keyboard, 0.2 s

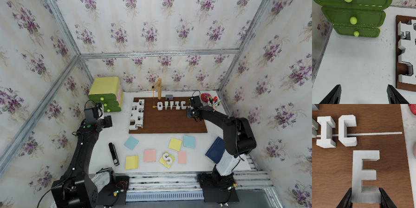R 253 781 558, 4 83 56, 100 -3 -4, 36. L -335 680 441, -12 71 70, 99 0 16, 68. Camera 866, -1 77 64, 100 2 0

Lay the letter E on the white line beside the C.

R> d6 f1 w17 x6
